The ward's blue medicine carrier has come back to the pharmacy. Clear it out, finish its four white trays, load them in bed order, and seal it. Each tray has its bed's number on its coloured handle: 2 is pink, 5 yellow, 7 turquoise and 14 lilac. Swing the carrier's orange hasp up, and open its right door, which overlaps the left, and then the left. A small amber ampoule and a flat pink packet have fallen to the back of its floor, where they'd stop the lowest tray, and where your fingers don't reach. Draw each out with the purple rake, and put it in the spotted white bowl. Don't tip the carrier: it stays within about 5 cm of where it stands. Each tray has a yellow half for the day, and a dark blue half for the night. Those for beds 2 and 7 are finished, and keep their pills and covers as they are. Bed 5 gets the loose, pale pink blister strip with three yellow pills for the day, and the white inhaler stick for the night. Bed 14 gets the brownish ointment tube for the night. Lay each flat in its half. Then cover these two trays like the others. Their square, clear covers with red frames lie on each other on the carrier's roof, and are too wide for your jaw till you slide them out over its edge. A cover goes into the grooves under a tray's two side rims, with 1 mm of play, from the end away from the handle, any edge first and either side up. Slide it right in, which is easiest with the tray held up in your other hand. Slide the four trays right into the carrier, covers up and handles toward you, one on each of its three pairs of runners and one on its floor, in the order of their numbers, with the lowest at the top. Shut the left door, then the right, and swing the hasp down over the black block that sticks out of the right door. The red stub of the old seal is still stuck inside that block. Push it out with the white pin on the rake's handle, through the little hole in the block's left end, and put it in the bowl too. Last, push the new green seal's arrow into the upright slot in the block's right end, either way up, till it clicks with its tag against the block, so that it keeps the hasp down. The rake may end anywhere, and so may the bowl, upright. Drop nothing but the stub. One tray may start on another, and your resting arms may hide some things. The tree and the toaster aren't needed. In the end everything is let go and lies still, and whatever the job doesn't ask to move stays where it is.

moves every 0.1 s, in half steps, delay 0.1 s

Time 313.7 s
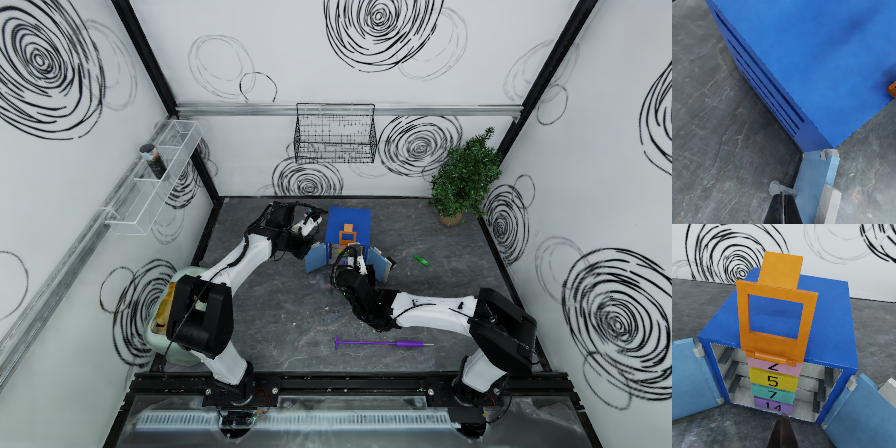C550 R515681363492537593599496511000 L481687381540580544573501432000

R577496469431450476500
R569508490431444476500
R568518512437448479500
R559518523442452485500
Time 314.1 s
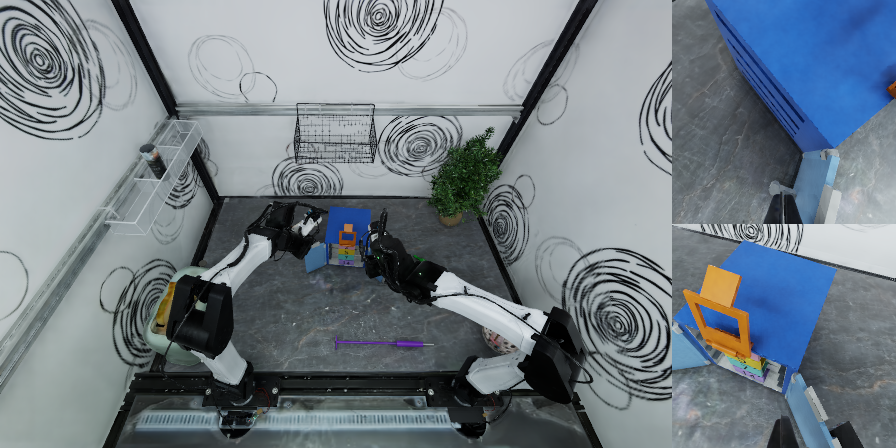C550 R530673366480561576596496528000 L481687381540580544573501432000

R535534522456460489500
R520548520467470492500
R506570501477478495500
R494574499488486497500
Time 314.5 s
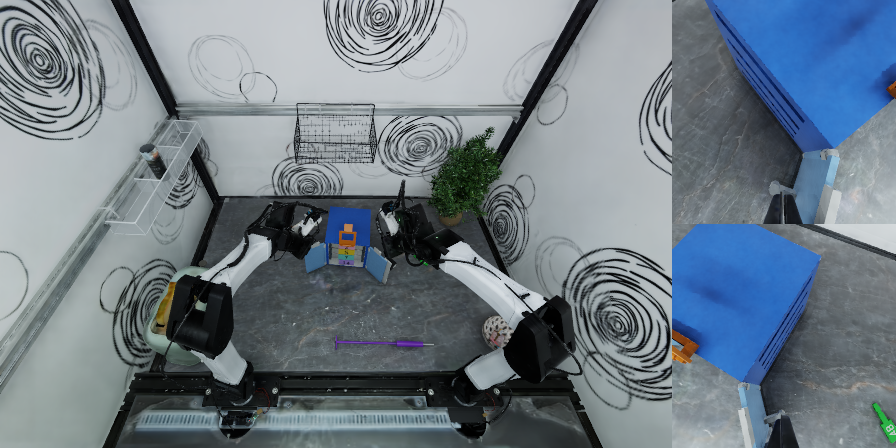C550 R540675376475575561592498540000 L481687381540580544573501432000

R491574489492492499500
R496578486492496497500
R499554488494498499500
R499530490
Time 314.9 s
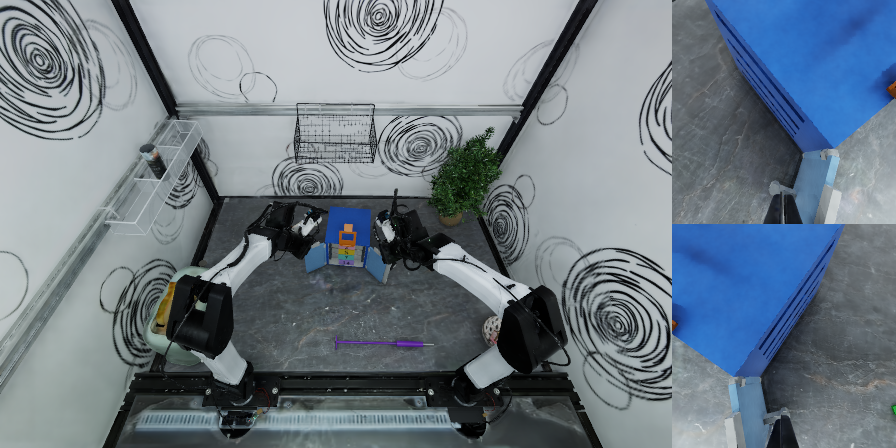C550 R539686376474579556590499544000 L481687381540580544573501432000

R499512490
R499510488
R500512486
R502512486
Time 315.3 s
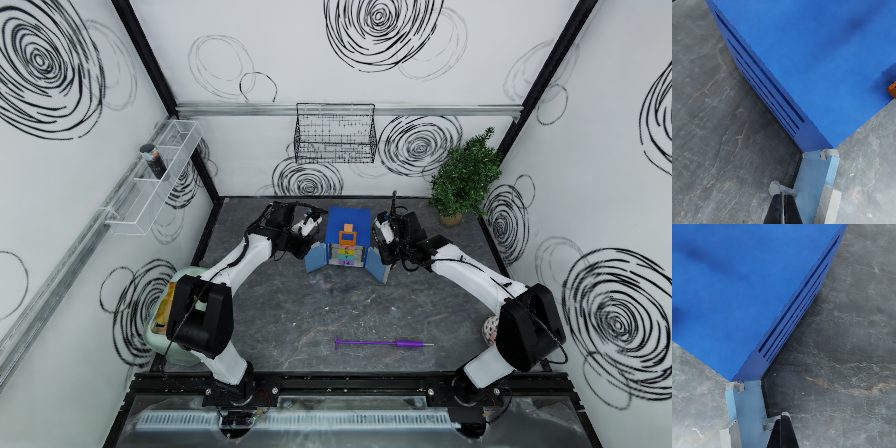C550 R539687376473578557590500544000 L481687381540580544573501432000

R502510486
R501502490
R499498492
R500494496
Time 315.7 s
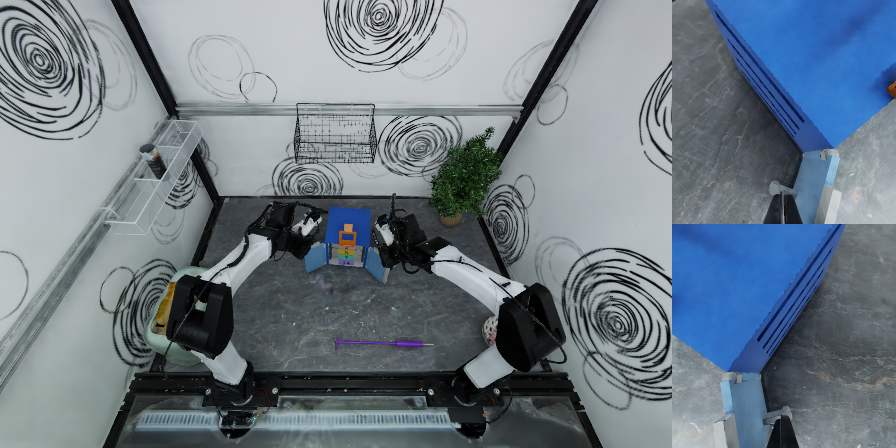C550 R539690375473579555590500544000 L481687381540580544573501432000

R500492496
R500494498
hold
hold
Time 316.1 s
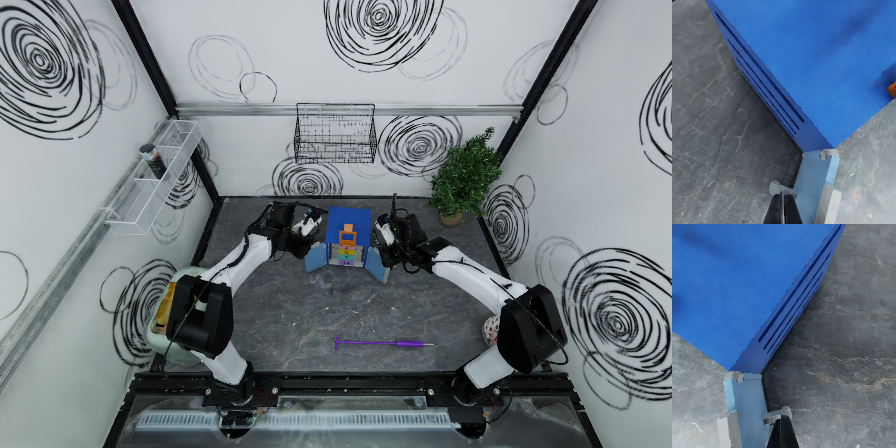C550 R539689375473579556590500544000 L481687381540580544573501432000

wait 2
L504496500508490497500
L508490497513480492500
L518486478518474486500
L528476464526472481500
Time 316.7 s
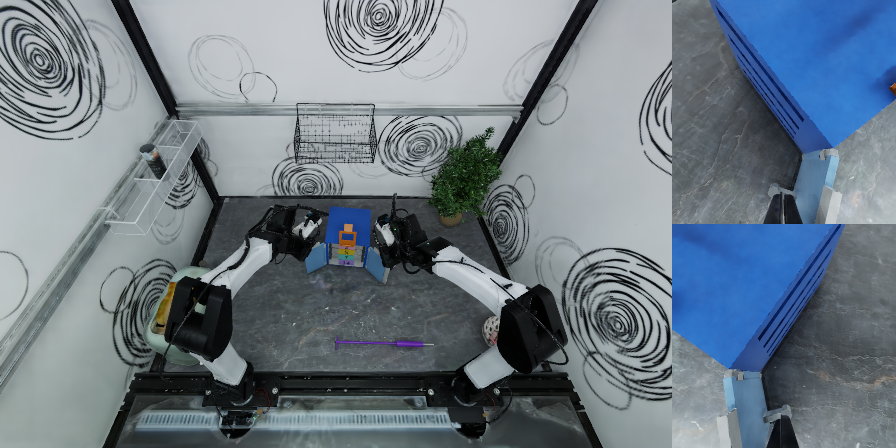C550 R539689375473579555590500544000 L481688380539579548576502435000

L544478465528474479500
L555482475528474479500
L562484499526474481500
L566486514526476481500
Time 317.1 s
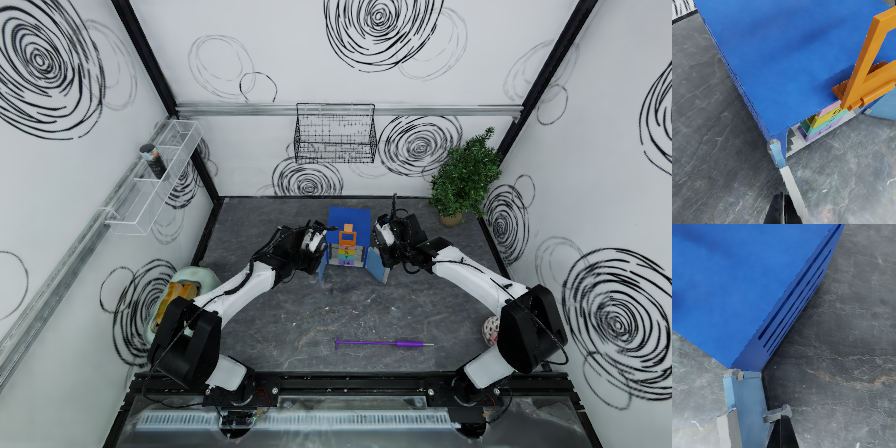C550 R539689375473579555590500544000 L489688372539570560582503443000

R493494495508506503500 L558484527522482483500
R484490488515512504500 L547490537518486486500
R467488476521518510500 L529494545515488490500
R452484471528522513500 L524492548513490490500
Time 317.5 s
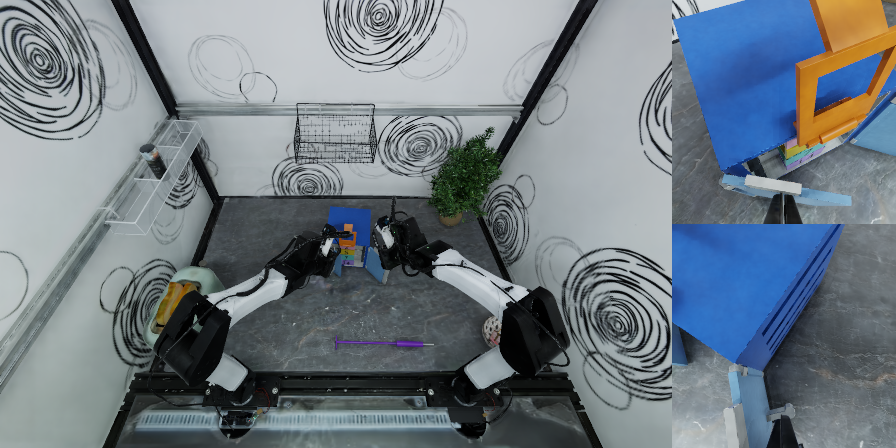C550 R538689373474577558591499542000 L498688373539563567585502448000

R439488479528522515500 L520488550513490492500
R431490492528522517500 L520482552513492492500
R431492510526520515500 L515478543511494493500
R433496526524518515500 L512478531511494495500
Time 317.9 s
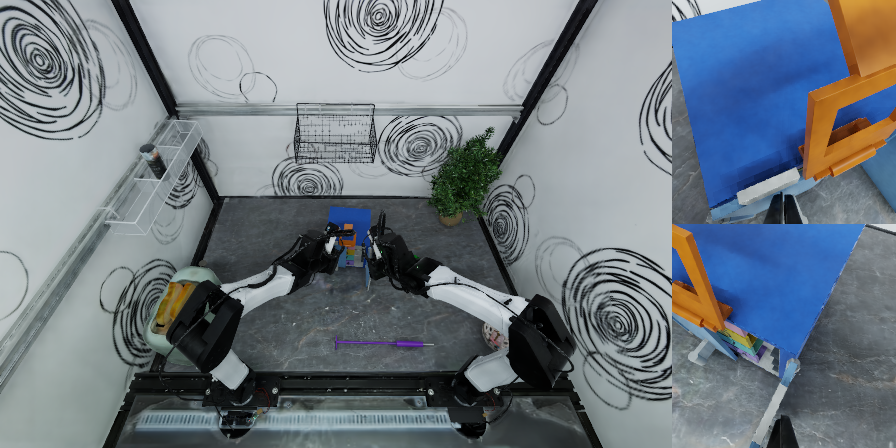C550 R529688368476568569594497535000 L500691377539562568586502449000

R444498539522514514500 L509474525511494495500
R455494544520512512500 L509474527511494495500
R468482550518510512500 L505474528511494495500
R472476556518508512500 L505474528511494495500
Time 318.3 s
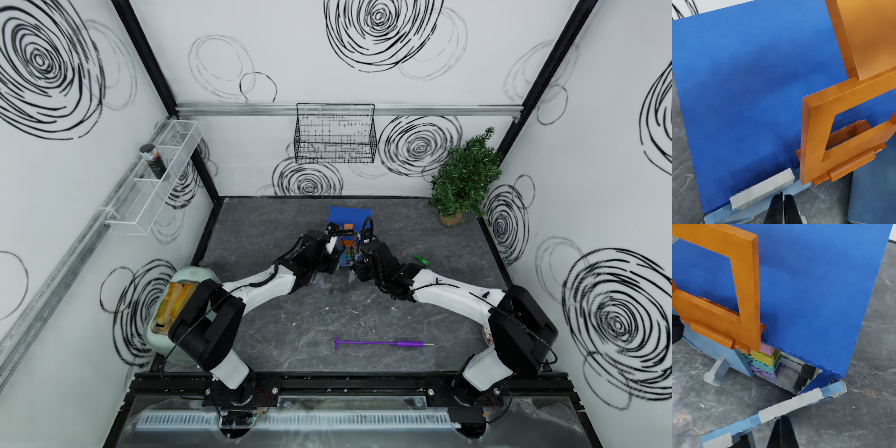C550 R523691370478564573595498531000 L501691378539562568586502449000

R481474557517508510500 L497472510509494495500
R489476560515510510500 L487468491507494495500
R492476549515508508500 L473460461508496497500
R495476539513508507500 L458452430508498497500
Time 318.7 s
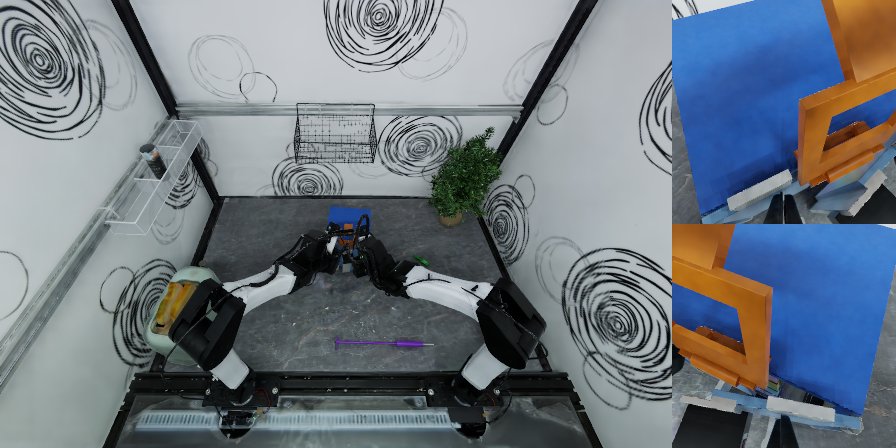C550 R520692375478562575596499529000 L500690377539561569587502450000

R496476531513506507500 L461464408504508500540
R497478529511506507500 L476488398498520504540
R497476529511506507500 L493522388493536509525
R497478529511506505500 L504546379490548515500
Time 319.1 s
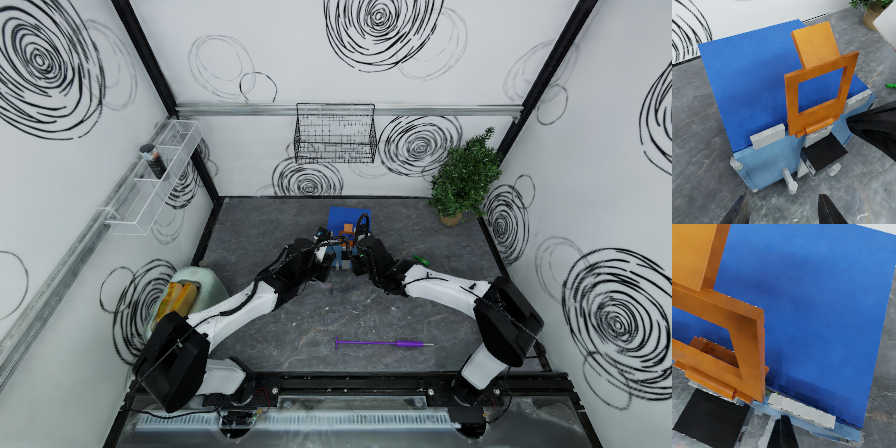C550 R520692376478561576596499529000 L495681366543555572585502448039

R502476504508506503500 L511554372488554516500
R508474481508506503500 L517550369490558515500
R516462450506504501500 L532548377491558513500
R527454420506504501500 L547548384493556513500
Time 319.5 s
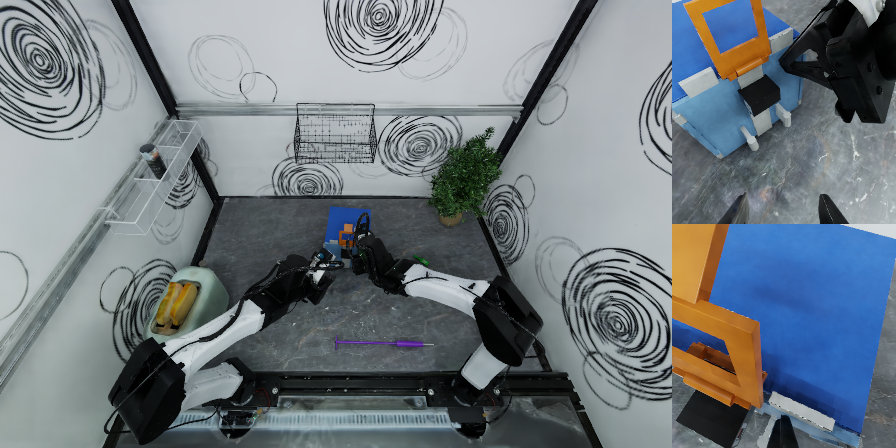C550 R520691376478560577596499528000 L496685349555559558570504429039

R516450418502488502500 L568550397493554511500
R508462429498476498500 L582552408493550511500
R502464466495460495500 L593554421493546511500
R492462485495444493500 L600550430495544509500
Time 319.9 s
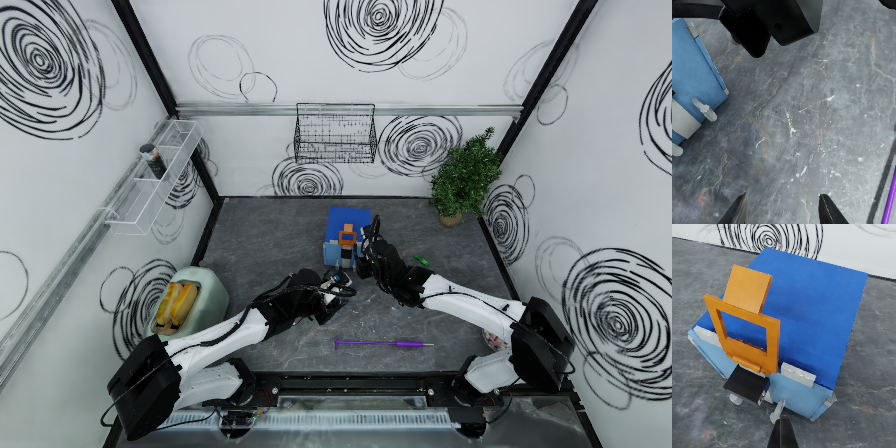C550 R521678367471553580595502532000 L508692334565564540549505413039

R489440507500430496500 L607532437498544504500
R478408515506418503500 L614516442500544500500
R470414518513410507500 L614514440500546498500
R466442516515406506500 L611522437500546500500
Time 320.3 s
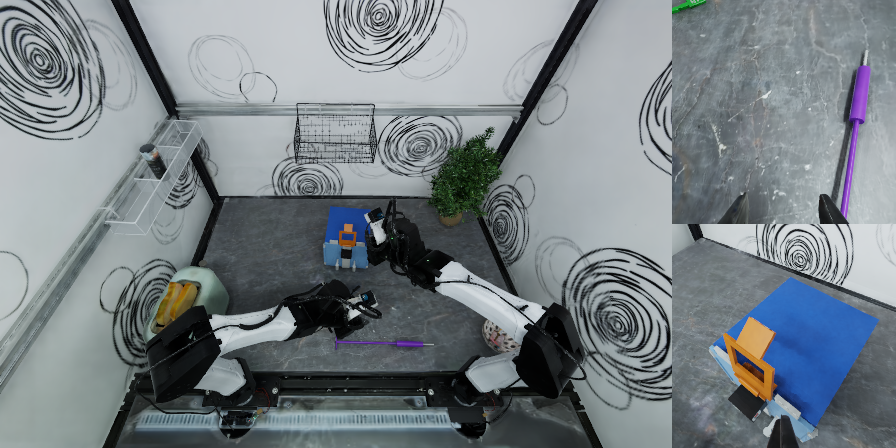C550 R523665374452550572584502554000 L524700323568570522528504404039

R468504518510406501500 L605526435498546502500
R472544521506408501500 L603526435498544502500
R474554515504426502500 L587522449498536500500
R475544511504442504500 L570520458498530500500
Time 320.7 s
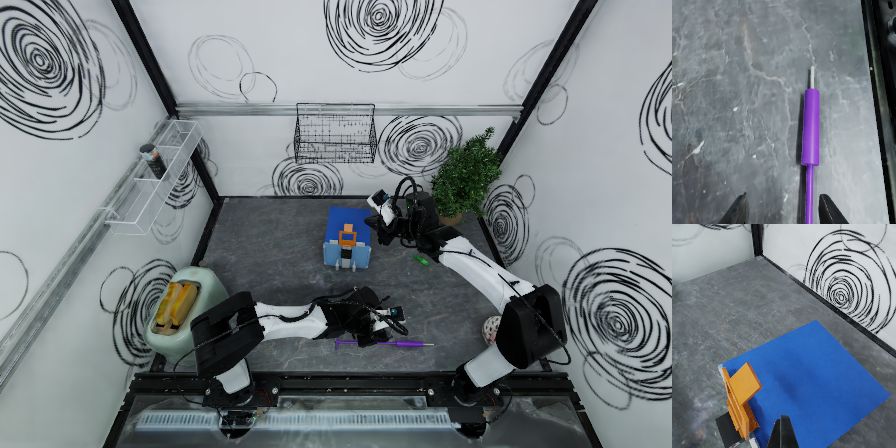C550 R524663385428545553560500580000 L541705315569572507507503400039

R469536496502460504500 L537530471498520500500
R465534492500474504500 L518540480498514502500
R472526485498482502500 L504534483498508502500
R480518484498488502500 L500522486498508502500
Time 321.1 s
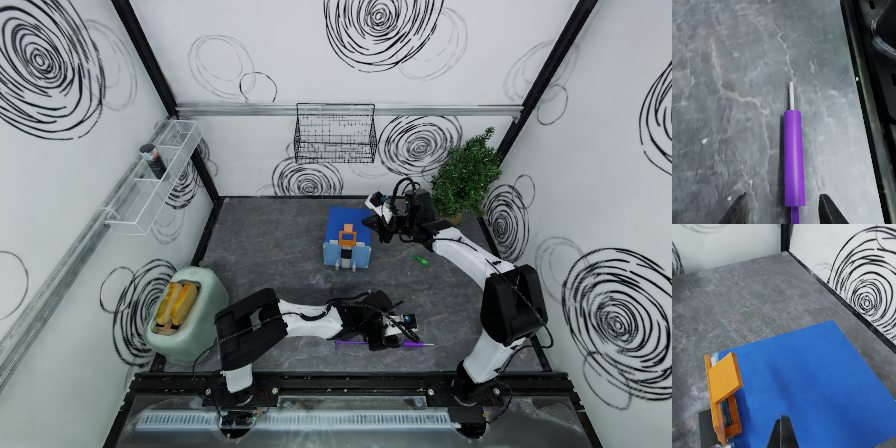C550 R522670388421544543547499588000 L548710312569572501499503400039

R482514480496488502500 L498512484498506500500
R484512480496490502500 L496512486498506500500
R483514478494490501500 L496514484498506502500
R483516478494490501500 L494514485496506502500
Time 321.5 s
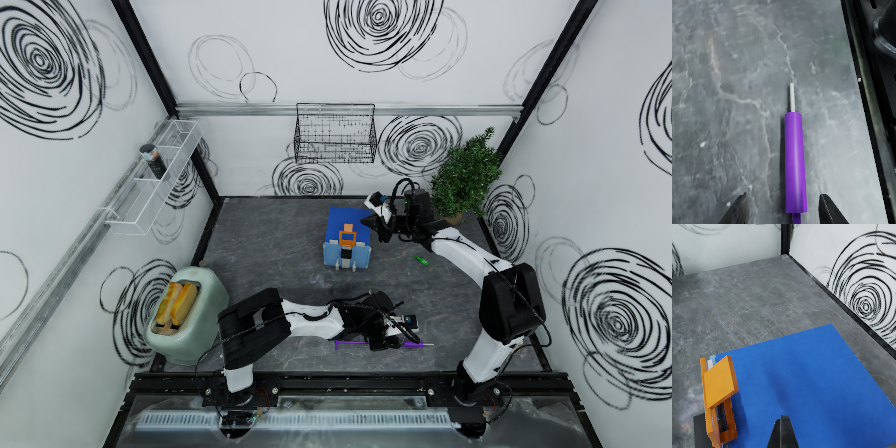C550 R522670389421543543547498588000 L549710313570571502499503400039

R486518480494490501500 L492516485496506504500
R490518483494492499500 L491516489496504504500
R497518488494496499500 L493512493
R499514494 L496508496
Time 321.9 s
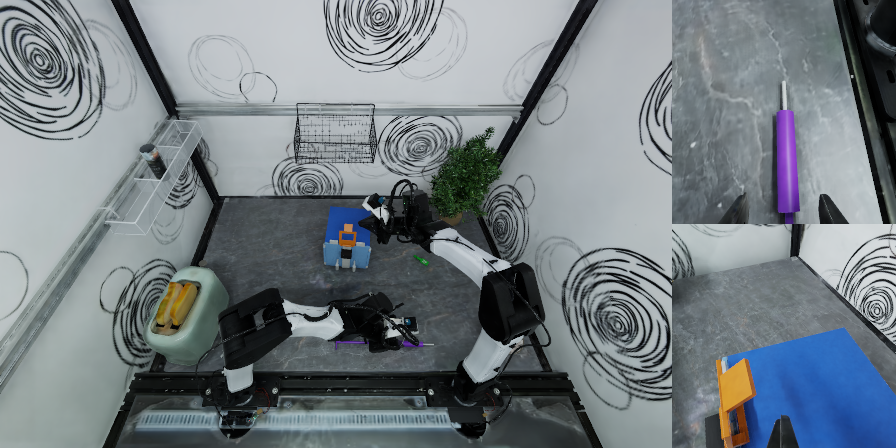C550 R520670387418542540543499590000 L548711311570572499497502400039

R502510496 L498504498
R502506498
hold
hold
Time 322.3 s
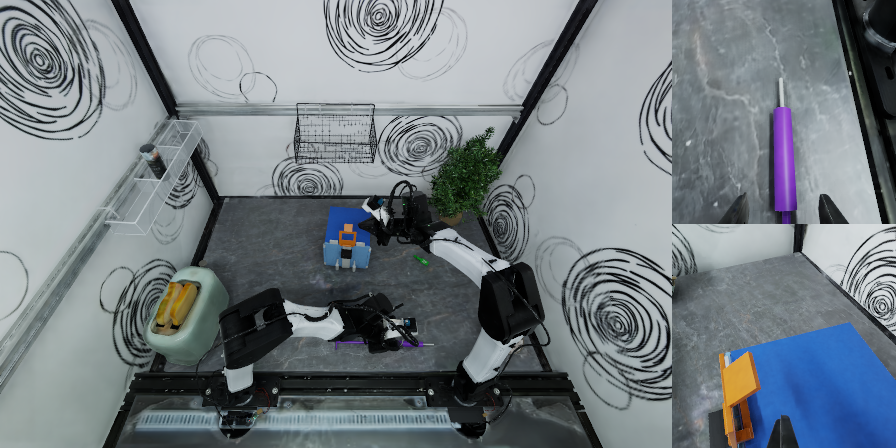C550 R520672386418543538543500590000 L548711311570572499496502400039

hold
hold
hold
hold
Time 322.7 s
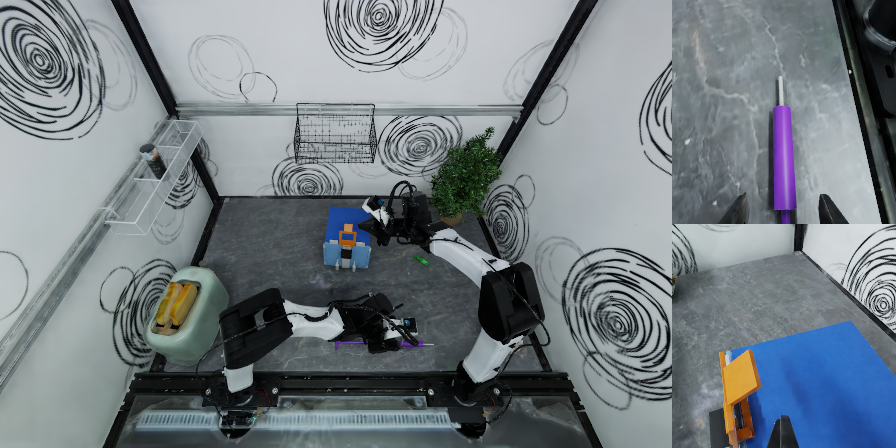C550 R520672386419544538543500590000 L548712311569572499496502400039

hold
L506508501502500498500
L514518502502498496500
L516530500
L518534502
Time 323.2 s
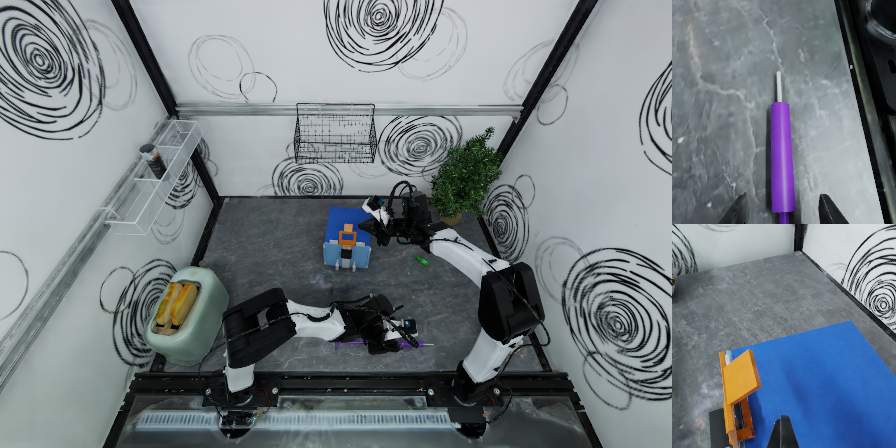C550 R520672386419544538543500590000 L548714310568573498496501400039

L515526504502498496500
L513516507502496496500
L511500509503496494500
L511492509503496494500
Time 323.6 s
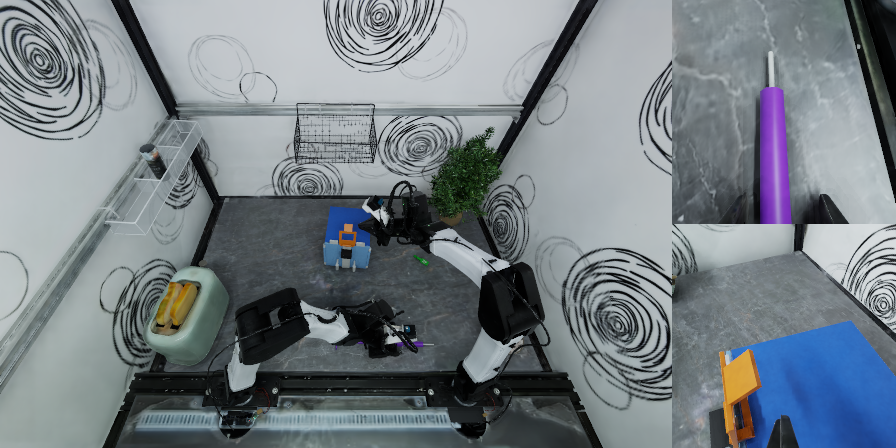C550 R520672386419544538543500590000 L549721309567574497495500400039

L509490509503496494500
L507492507502496496500
L507492507502496496500
L507492507502496496500
L507494507
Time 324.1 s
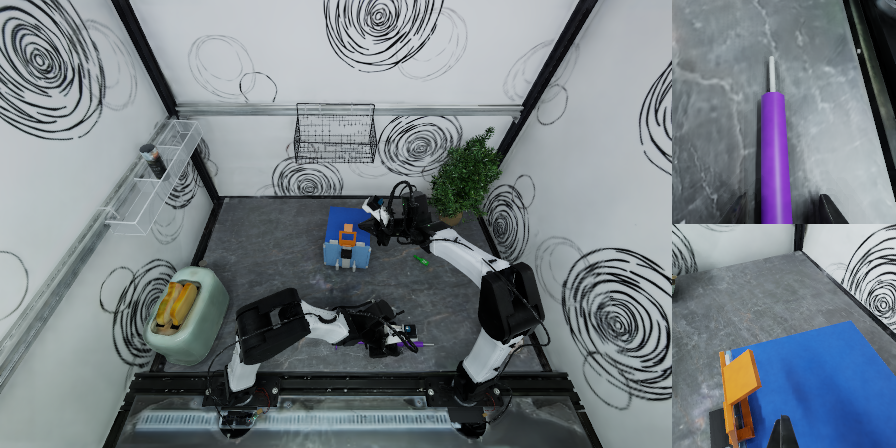C550 R520672386419544538543500590000 L549720309568573497495501400039

L505496505
L502498504
hold
hold
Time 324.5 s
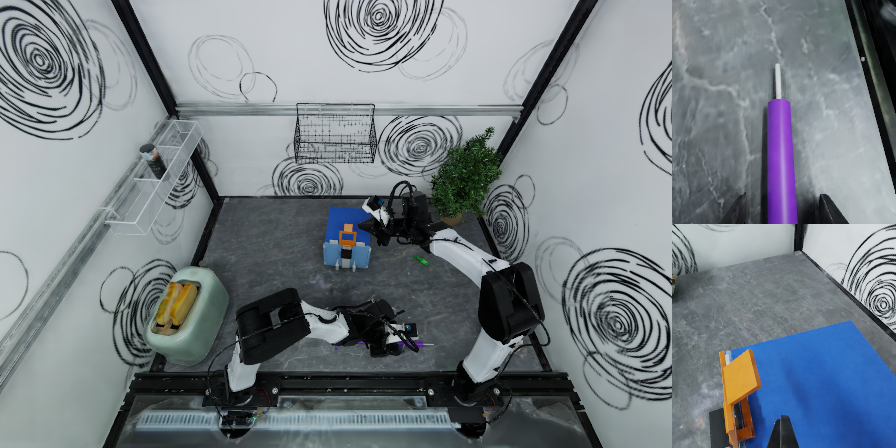C550 R520672386419544538543500590000 L550720310569572498496501400039

hold
hold
R483504506 L498502500500500500460
R467510512 L498502500500500500460
R450518520 L498502500500500500484
